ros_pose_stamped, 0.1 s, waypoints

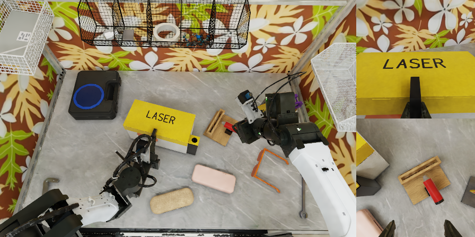R 369 -218 203, 49 28 -82, 49 -87 0, 54. L 334 79 149, 96 -28 -10, -28 -96 -1, 10. Camera 66 -2 834, 46 -1 -89, 1 -100 1
right_pose: {position: {x: 0.3691, y: -0.2182, z: 0.2028}, orientation: {x: -0.923, y: -0.242, z: -0.288, w: 0.078}}
right_gripper: {position: 0.0541}
left_pose: {position: {x: 0.3342, y: 0.0795, z: 0.1485}, orientation: {x: 0.732, y: -0.107, z: 0.666, w: 0.092}}
left_gripper: {position: 0.0102}

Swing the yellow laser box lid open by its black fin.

right_pose: {position: {x: 0.3692, y: -0.2188, z: 0.2031}, orientation: {x: -0.923, y: -0.243, z: -0.287, w: 0.076}}
right_gripper: {position: 0.0543}
left_pose: {position: {x: 0.3443, y: 0.0745, z: 0.1885}, orientation: {x: 0.701, y: -0.098, z: 0.700, w: 0.097}}
left_gripper: {position: 0.0070}
